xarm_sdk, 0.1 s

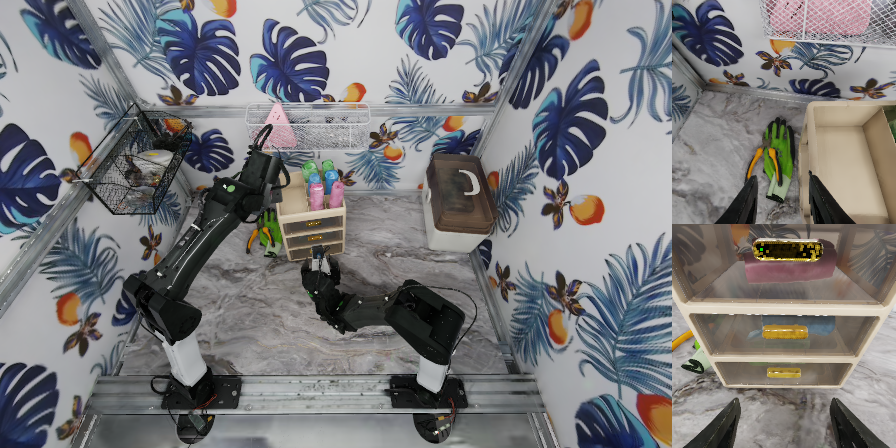R 346 -3 127, 95 16 -27, 17 -99 2, 67. L 458 147 332, 79 19 -59, 20 -98 -5, 39. Camera -116 -58 886, 62 0 -78, 0 -100 0
right.set_servo_cartesian([345.9, -3.4, 127.5, 176.8, -74.1, 12.8])
right.set_gripper_position(604)
left.set_servo_cartesian([458.3, 146.8, 331.5, -175.5, -53.9, 7.7])
left.set_gripper_position(353)

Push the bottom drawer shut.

right.set_servo_cartesian([345.9, -3.4, 127.4, 176.7, -74.1, 12.9])
right.set_gripper_position(608)
left.set_servo_cartesian([462.2, 141.1, 337.1, -178.4, -55.1, 9.2])
left.set_gripper_position(357)
